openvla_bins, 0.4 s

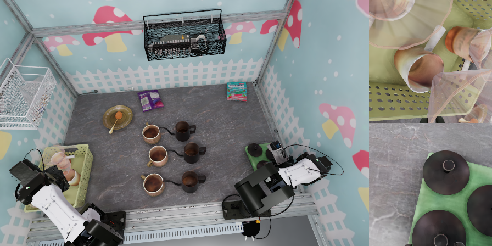R 368 173 857, -26 -6 97, 90 -37 22, 36. L -499 221 795, -29 11 95, -46 -89 -4, 7. Camera 933, -2 -55 -84

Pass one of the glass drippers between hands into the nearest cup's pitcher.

128 128 128 128 128 128 98 127 128 128 128 128 128 0
